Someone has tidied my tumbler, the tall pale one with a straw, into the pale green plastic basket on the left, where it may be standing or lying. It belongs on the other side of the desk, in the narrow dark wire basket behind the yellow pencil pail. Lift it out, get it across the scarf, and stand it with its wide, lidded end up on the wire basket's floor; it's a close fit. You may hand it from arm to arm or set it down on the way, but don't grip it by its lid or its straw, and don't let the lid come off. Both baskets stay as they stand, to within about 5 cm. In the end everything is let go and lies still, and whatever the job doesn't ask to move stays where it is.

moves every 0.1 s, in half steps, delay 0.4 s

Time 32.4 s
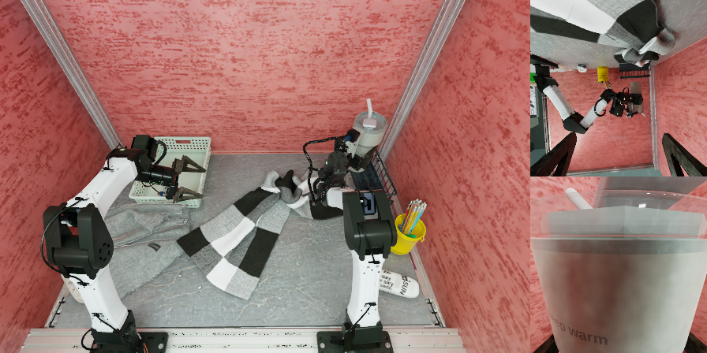C549 R586654424577480560561500421085 L452664385591542508496490599094

R534418487530508500490 L475558511493490530500
R518414484532504501490 L475558511493490530500
R509410484535500500490 L475558511493490530500
R506406483538500499490 L476554509494490528500
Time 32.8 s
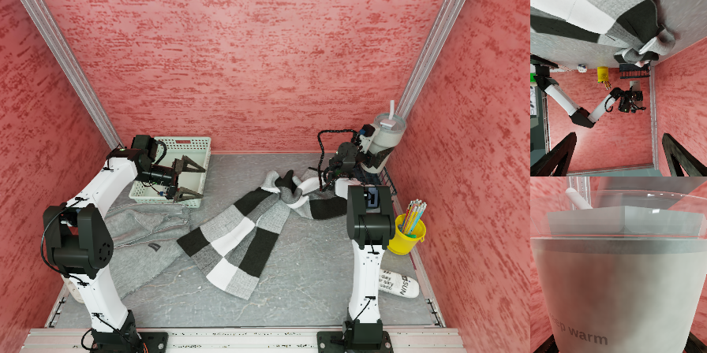C549 R602658426589485542542497409085 L452664385591542508496490599094

R506404483540500498490 L479550508494492524500
R505402480542500499490 L482542507495494520500
R505402480542500499490 L483534508496494518500
R505402480542500499490 L483534508496494518500
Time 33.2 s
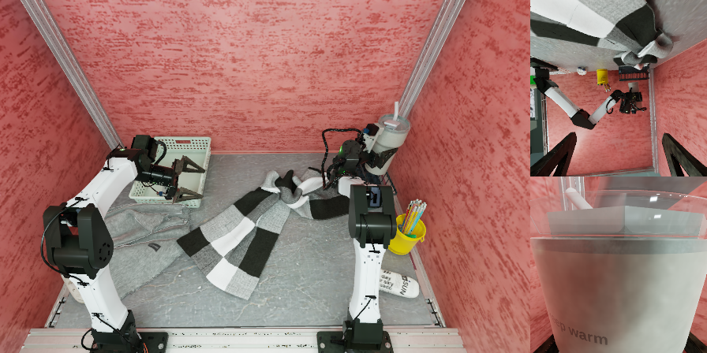C549 R604660426590487541540493409085 L452666385589544508495490599094

R505402480542498499490 L485534509497494516500
R505402480542500499490 L485532509497494516500
R505402480542498499490 L486532507497494516500
R505402480542500499490 L486532507497496516500
